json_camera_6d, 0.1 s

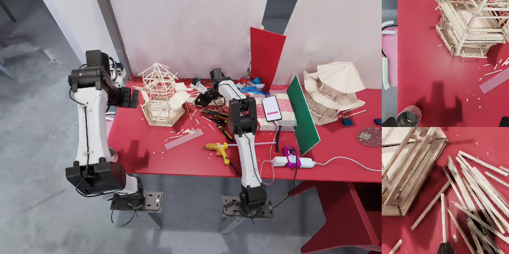R 32 -135 1076, -63 27 72, 51 -55 66, 2. L -250 -95 728, 4 9 99, 100 6 -4, 95. Camera 849, 0 -57 -82
{"right": {"position": [0.032, -0.135, 1.076], "rotation": [-0.579, -0.788, -0.210, 0.514, -0.552, 0.657], "gripper": 0.002}, "left": {"position": [-0.250, -0.095, 0.728], "rotation": [0.062, -0.994, 0.092, 0.997, 0.059, -0.041], "gripper": 0.095}}

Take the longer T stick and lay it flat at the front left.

{"right": {"position": [0.056, -0.133, 1.055], "rotation": [-0.585, -0.777, -0.231, 0.494, -0.568, 0.659], "gripper": 0.000}, "left": {"position": [-0.228, -0.085, 0.739], "rotation": [0.218, -0.975, 0.041, 0.972, 0.213, -0.103], "gripper": 0.080}}
